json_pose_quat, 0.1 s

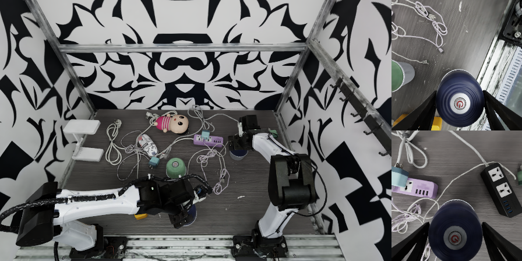R 421 -280 99, 48 3 -88, 5 -100 0, 90. L 110 -21 120, 16 -37 -92, -93 -37 -1, 80. Camera -124 -55 883, 63 -1 -78, -1 -100 1
{"right": {"position": [0.421, -0.280, 0.099], "rotation": [0.007, -0.969, -0.026, -0.247], "gripper": 0.090}, "left": {"position": [0.110, -0.021, 0.120], "rotation": [0.111, 0.811, -0.548, 0.171], "gripper": 0.080}}

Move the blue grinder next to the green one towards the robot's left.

{"right": {"position": [0.421, -0.280, 0.100], "rotation": [0.007, -0.968, -0.025, -0.248]}, "left": {"position": [0.114, -0.037, 0.123], "rotation": [0.135, 0.810, -0.532, 0.206], "gripper": 0.068}}
